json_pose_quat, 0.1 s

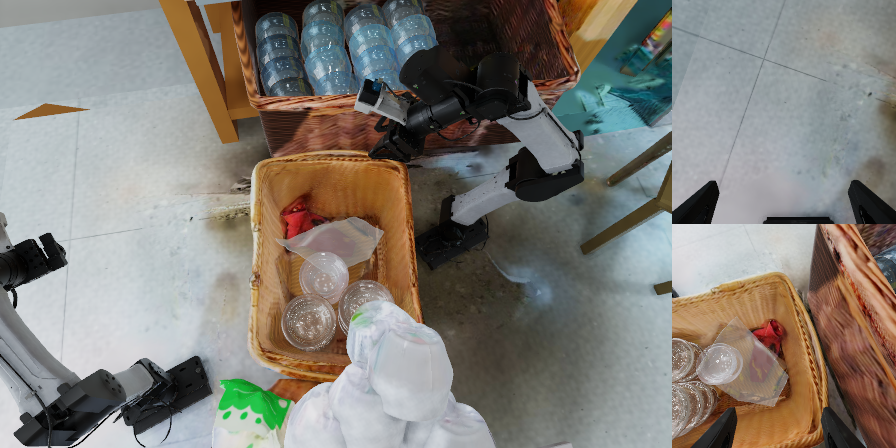R 145 -224 403, 39 51 -76, 75 -66 -6, 61. L 274 445 309, 44 -1 -90, 0 -100 1, 95. Camera -210 61 1079, 33 -18 -92, -48 -88 0
{"right": {"position": [0.145, -0.224, 0.403], "rotation": [0.167, -0.861, -0.376, -0.300], "gripper": 0.061}, "left": {"position": [0.274, 0.445, 0.309], "rotation": [0.004, 0.974, 0.003, 0.225], "gripper": 0.095}}

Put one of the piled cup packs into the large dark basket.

{"right": {"position": [0.121, -0.205, 0.387], "rotation": [0.193, -0.862, -0.378, -0.278]}}
